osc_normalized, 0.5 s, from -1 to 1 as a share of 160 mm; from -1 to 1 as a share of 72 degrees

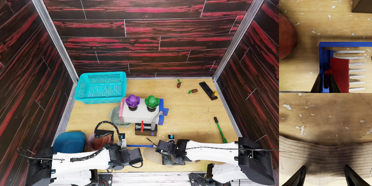R 103 -115 16, 13 1 -99, -1 -100 -1, 65. L 115 151 65, 42 4 -91, -1 -100 -4, 15. Camera -117 52 882, 63 0 -78, -1 -100 -1

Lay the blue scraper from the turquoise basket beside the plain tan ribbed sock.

[0.000, 0.000, 0.000, 0.000, 0.000, 0.000, -0.38, 0.104, -0.042, -0.110, -0.054, -0.014, -0.028, 1.00]
